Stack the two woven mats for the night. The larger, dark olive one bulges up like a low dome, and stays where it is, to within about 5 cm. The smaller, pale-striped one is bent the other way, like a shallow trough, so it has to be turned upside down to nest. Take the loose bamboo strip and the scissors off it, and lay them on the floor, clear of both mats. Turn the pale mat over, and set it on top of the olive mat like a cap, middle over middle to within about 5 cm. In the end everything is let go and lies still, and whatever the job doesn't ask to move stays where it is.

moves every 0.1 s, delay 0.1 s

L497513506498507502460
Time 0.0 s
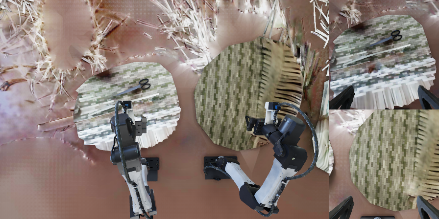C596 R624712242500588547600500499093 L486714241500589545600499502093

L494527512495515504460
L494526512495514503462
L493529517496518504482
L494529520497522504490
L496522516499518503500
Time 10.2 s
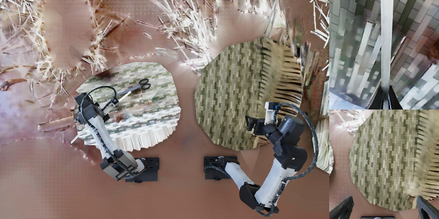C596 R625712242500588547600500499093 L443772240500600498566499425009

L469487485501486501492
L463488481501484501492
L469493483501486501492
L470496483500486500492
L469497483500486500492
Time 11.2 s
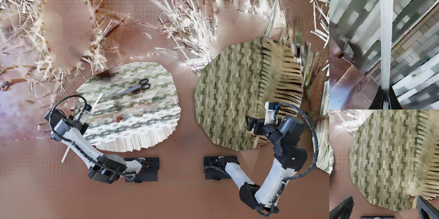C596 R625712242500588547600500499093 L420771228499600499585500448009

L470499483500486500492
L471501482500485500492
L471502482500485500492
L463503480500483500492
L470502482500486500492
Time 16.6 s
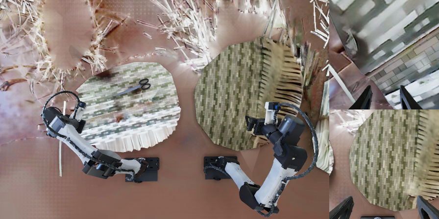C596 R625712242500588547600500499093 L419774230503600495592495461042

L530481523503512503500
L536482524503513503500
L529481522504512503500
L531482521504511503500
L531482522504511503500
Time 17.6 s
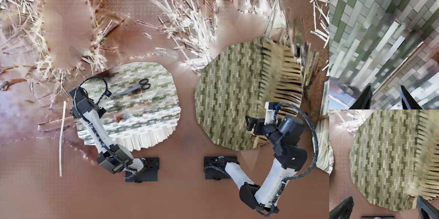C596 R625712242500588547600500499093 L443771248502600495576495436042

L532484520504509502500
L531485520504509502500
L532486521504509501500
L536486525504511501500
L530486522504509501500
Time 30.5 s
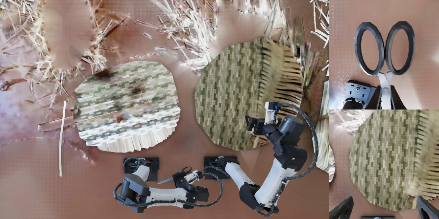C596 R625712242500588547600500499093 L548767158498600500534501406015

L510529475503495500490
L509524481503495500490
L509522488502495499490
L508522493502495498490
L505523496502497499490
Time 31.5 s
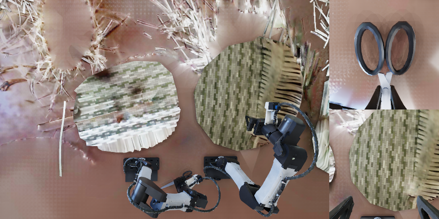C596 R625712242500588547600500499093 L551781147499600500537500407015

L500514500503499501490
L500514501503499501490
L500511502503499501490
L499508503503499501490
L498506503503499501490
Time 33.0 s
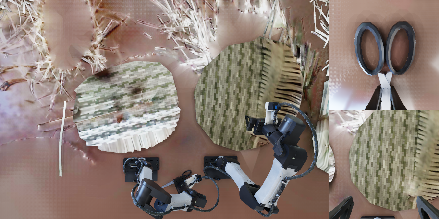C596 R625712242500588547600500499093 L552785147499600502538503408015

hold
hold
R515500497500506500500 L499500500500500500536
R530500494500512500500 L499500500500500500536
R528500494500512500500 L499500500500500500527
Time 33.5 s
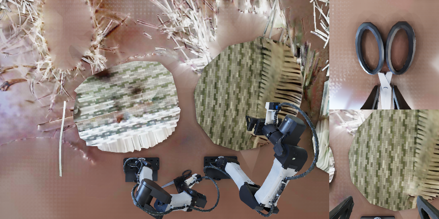C596 R628712241503588547600500494093 L552785147499600503538504408049

R525500493500511500500 L499486501501500501500
R523500492500510500500 L499471503502499501500
R528500490500512500500 L499457506503499501500
R521500493500509500500 L501461505
R520500492500509500500 L495463513507498501500
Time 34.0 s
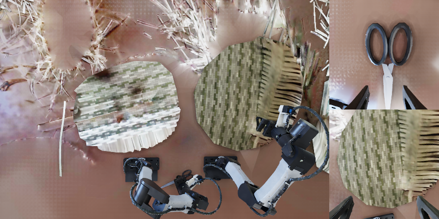C596 R638712238509588546598500479093 L552779148498600505538505408050

R523500490500510500500 L489465522512497504500
R528500487500512500500 L489461526514496505500
R532500483500514500500 L489459533517496505500
R533500480500515500500 L486462539520496506500
R525500484500512500500 L486471535518496506500
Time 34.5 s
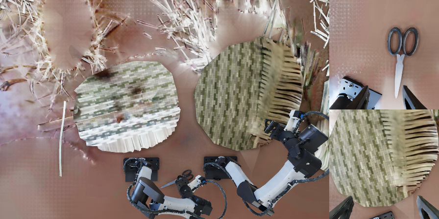C596 R649712233517588543593500463093 L551766154495598518540519410050

R525500482500512500500 L486475538519496507500
R527500479500514500500 L486477541521497508500
R523500482500512500500 L490482534517497507500
R523500479500513500500 L489484536519498508500
R525500476500514500500 L489485539521498509500
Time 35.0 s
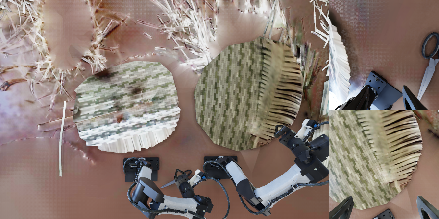C596 R661712225525589539584500445093 L546759167485591540540542419050

R521500480500511500500 L491486533517499507500
R521500476500513500500 L490488536519500508500
R522500474500514500500 L488490540520500510500
R518500478500511500500 L488492534517500509500
R518500474500512500500 L486495538519501511500
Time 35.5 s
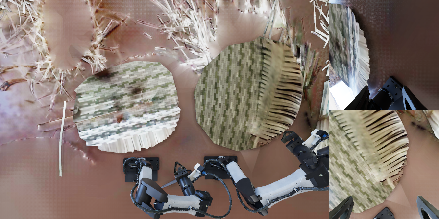C596 R670712215532589534572500431093 L544757178479580556537559429050

R519500471500514500500 L486496540520502512500
R515500476500511500500 L488496534517502511500
R514500474500512500500 L489500536517503512500
R513500474500512500500 L490501536517505512500
R513500474500512500500 L490503534515504512500
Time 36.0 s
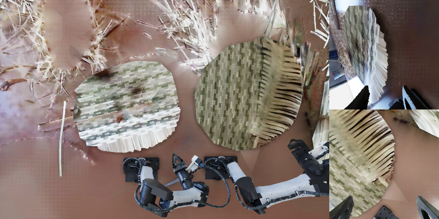C596 R677712204538589527558500419093 L539759191469563572528578444050

R510500477500510500500 L495508527512505509500
R507500483500507500500 L500510520509505506500
R505500486500506500500 L500511516507504505500
R504500488500505500500 L501510514506503504500
R503500490500504500500 L501508512505503503500
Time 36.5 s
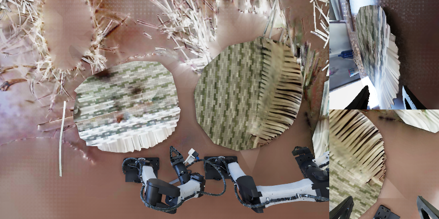C596 R680712196541589523549500413093 L537763198467552579519586452050

R503500491500504500500 L500507510504503503500
R502500492500503500500 L499506509503502504500
R502500493500503500500 L499506509503502504500
R502500492500503500500 L499506509503502504500
R502500493 L498504508503502504500
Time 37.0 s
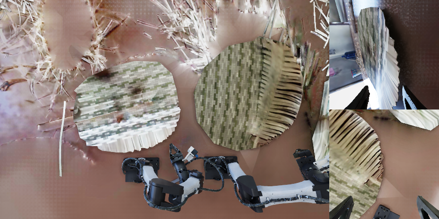C596 R681712193542589521544500410093 L537767201467548581516588455050

R501500495 L499502506502501503500
R501500498 L499500505502501503500
L499499504501501503500
L498498503501501503500
L498498503501500503500
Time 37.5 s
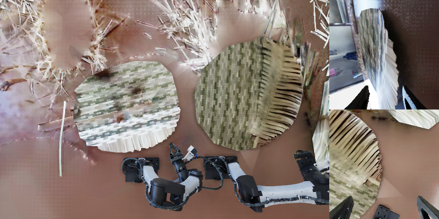C596 R682712192542589520543500410093 L537768202468547582516588456050

L497498503501500503500
L498498503501500503500
L498498502
L498498501
L498498500
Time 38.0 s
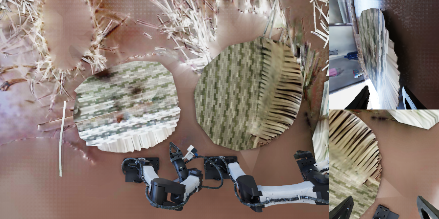C596 R682712192542589520543500410093 L537768202468546583515589456050

L498498500
L498498500
hold
hold
hold
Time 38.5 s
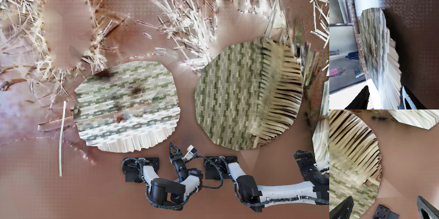C596 R682712192542588520543500410093 L537767202467545583514589457050

hold
hold
L497513508
L494523516
L495526517
L501522519499502497500
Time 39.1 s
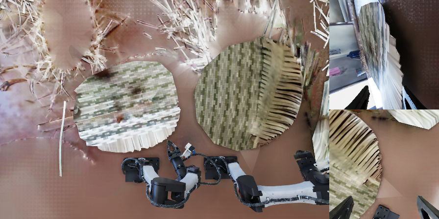C596 R682712192542589520543500410093 L532771206463544582510590457050

L505517519499503495500
L504514521499503494500
L507509515500503494500
L510505513500503493500
L510502512501503493500
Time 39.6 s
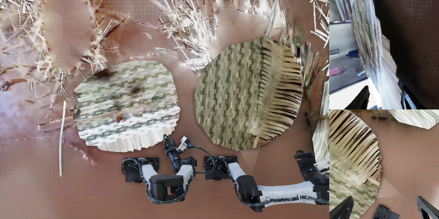C596 R682712192542589520543500410093 L530776212463545581509589455050

L507501513501502494500
L507500512501502494500
L508500511502503494500
L507500511502503494500
L506500511502502494500
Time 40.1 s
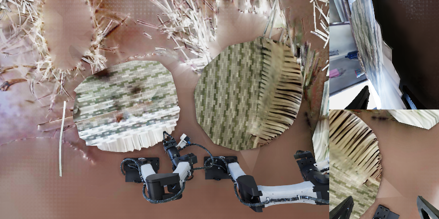C596 R682712192542589520543500410093 L528777216464546581509588454050

L508499509502502494500
L510499507502502494500
L510498504502502494500
L509498504502501494500
L509498503503501493500
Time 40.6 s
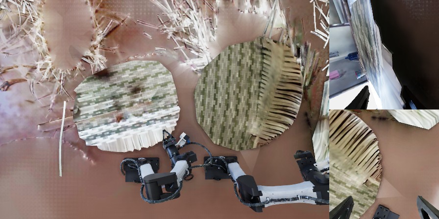C596 R682712192542589520543500410093 L528777217464546581508588453050

L508498503503500493500
L507498502502500494500
L505499502501500496500
L503499501
hold
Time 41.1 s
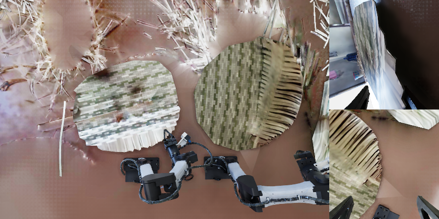C596 R682712192542589520543500410093 L530776218467547582513588455050

hold
hold
hold
L499489502501500500460
L498479503502500500460
L496465506504500500469
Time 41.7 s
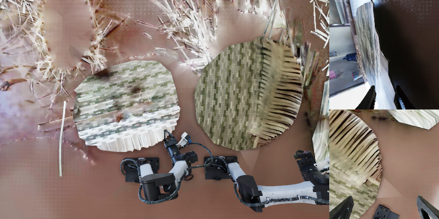C596 R682712192542589520543500410093 L530774219468545583514589457013

L495459506503500500488
L494456505500500500493
L494457503497498497500
L499451507498500492500
L503443512501503490500
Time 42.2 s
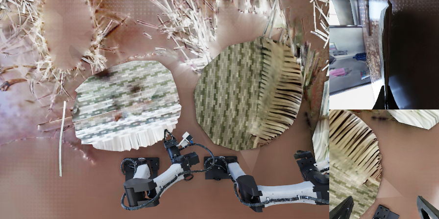C596 R682712192542588520543500410093 L528755223469537588515593466003

L506436515505507489500
L511430517509509489498
L516426518512511489498
L518423518514511490498
L518420518516511489498
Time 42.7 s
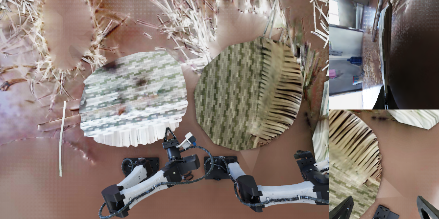C596 R682712192542588520543500410093 L529732228483537591532590470003

L517416517517510487498
L518417517518510484498
L518417516518510481498
L518421516518510478498
L517422516518510475498
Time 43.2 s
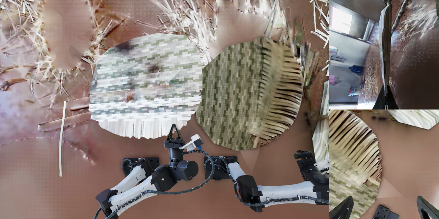C596 R682712192542588520543500410093 L533707234498522597545587481003

L516424515518511472498
L514425515518512470498
L513427515517512468498
L513428514517513467498
L513430513516514465498
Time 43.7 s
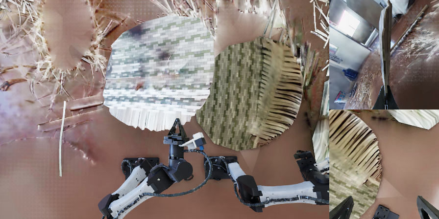C596 R682712192542588520543500410093 L534692241507512599564576486003

L513431512516515463498
L512431510516516462498
L512431509516517461498
L511431506516517461498
L511430504515517460498
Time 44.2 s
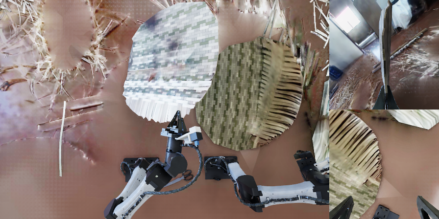C596 R682712192542588520543500410093 L533685249515507599583554484003

L512430501514518459498
L515435499513519459498
L517440496511520460498
L518443494510520460498
L518448492510518468498
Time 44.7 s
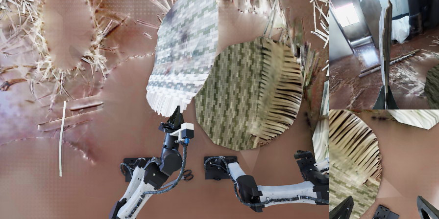C596 R682712192542588520543500410093 L532676253522499597595522478003

L516453491511515476498
L513456490512512483498
L510457491512509487498
L508457491513508488498
L507457491513507489498
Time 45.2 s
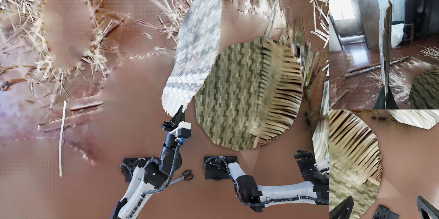C596 R682712192542588520543500410093 L535675253528498596596509472003

L506459490513506490498
L503460491513504492498
L500464492513502493498
L498470494511501494498
L498476496509500495498
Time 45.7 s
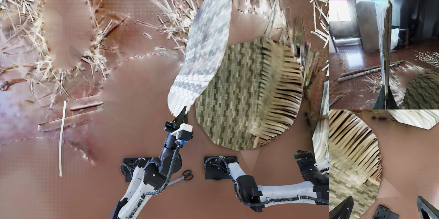C596 R682712192542588520543500410093 L537670252533492594594506468003

L498481496507500496498
L498486497506500497498
L497490498504499498498
L498495499
hold
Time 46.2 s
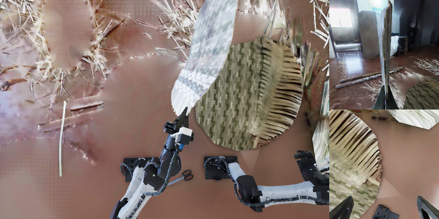C596 R682712192542588520543500410093 L537664251533484593594504467003

L499501500
L499502500
L499502500
L499502500
L499502500
L500502500
L500503500
L500503500
L500503500
L501503500
L501503501
L501504501
L501503501
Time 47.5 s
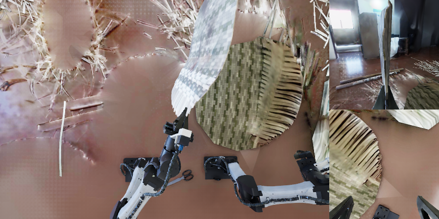C596 R682712192542588520543500410093 L536663250532483593595504468003

L501503501
L501502501
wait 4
L502496501498503493498
L504492502496506487498
L507487502493508480498
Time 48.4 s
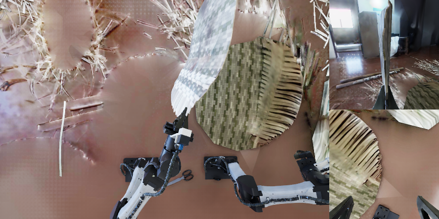C596 R682712192542588520543500410093 L536664251532484593595501467003

L511484500492510476498
L515487499492511474498
L516492499491511473498
L521500500490511473498
L523505502489511473498
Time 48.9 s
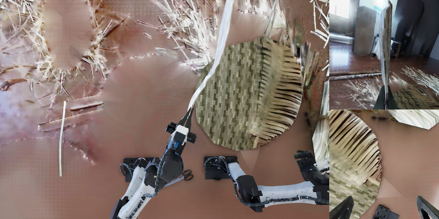C596 R682712192542588520543500410093 L540660251536483592589476461003

L524510503489509472498
L524514505490508471498
L526522506490507471498
L527530509489506471498
L519523508491504477498
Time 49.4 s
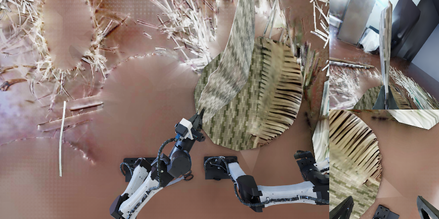C596 R682712192542588520543500410093 L552668251544485589571446456003

L518523507492504478498
L516523505493503477498
L517522503494503477498
L520528504493504477498
L520531504493504478498
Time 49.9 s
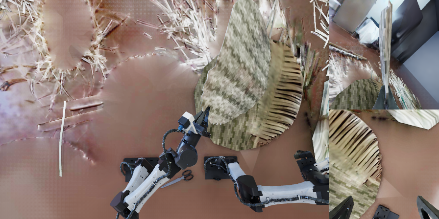C596 R682712192542588520543500410093 L560679252545487588560431460003

L521533503492504478498
L513521502495503481498
L512520502495503481498
L512521501495503480498
L516528501494503479498
